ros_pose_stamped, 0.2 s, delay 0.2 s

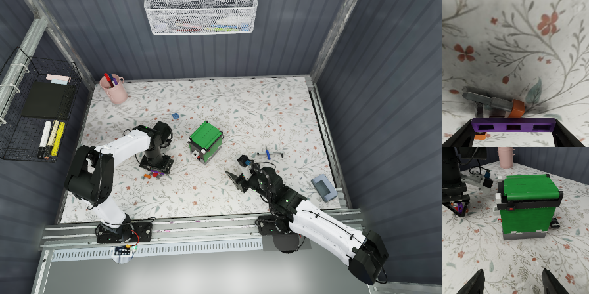R 193 -118 131, 67 65 -35, 70 -72 0, 58. L 239 186 26, -12 4 -99, -31 -95 0, 76. Camera -146 -48 965, 46 -3 -89, -5 -100 0
right_pose: {position: {x: 0.1931, y: -0.1179, z: 0.1310}, orientation: {x: -0.763, y: -0.308, z: -0.527, w: 0.213}}
right_gripper: {position: 0.0579}
left_pose: {position: {x: 0.2393, y: 0.1856, z: 0.0260}, orientation: {x: -0.985, y: 0.158, z: 0.065, w: 0.010}}
left_gripper: {position: 0.0756}

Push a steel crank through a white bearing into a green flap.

right_pose: {position: {x: 0.1931, y: -0.1179, z: 0.1309}, orientation: {x: -0.763, y: -0.308, z: -0.527, w: 0.214}}
right_gripper: {position: 0.0581}
left_pose: {position: {x: 0.2346, y: 0.1857, z: 0.0462}, orientation: {x: -0.984, y: 0.162, z: 0.065, w: 0.011}}
left_gripper: {position: 0.0656}
